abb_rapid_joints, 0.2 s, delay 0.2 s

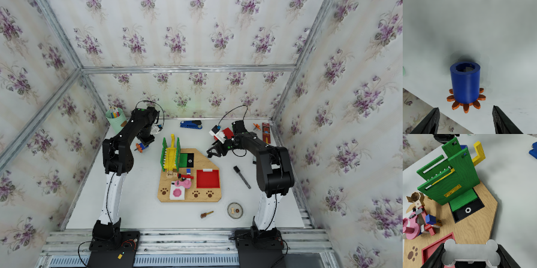R joints 8 110 75 -28 -52 -34, 402 -116 131, 17 81 -56, 85 -41 -33, 56. L joints -11 144 135 -81 -21 34, 489 275 80, 7 36 -93, -69 -66 -30, 61. Camera -127 -60 887, 64 -1 -77, -1 -100 0
T_ROB_R: MoveAbsJ [7.9,110.3,74.6,-27.9,-51.8,-33.5], vmax, fine, tool0;
T_ROB_R: g_MoveTo 55.8;
T_ROB_L: MoveAbsJ [-10.5,144.2,135.0,-80.9,-21.1,33.7], vmax, fine, tool0;
T_ROB_L: g_MoveTo 61.3;

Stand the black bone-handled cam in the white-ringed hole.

T_ROB_R: MoveAbsJ [19.0,123.1,77.7,-5.7,-60.3,-45.5], vmax, fine, tool0;
T_ROB_R: g_MoveTo 14.8;
T_ROB_L: g_MoveTo 62.2;
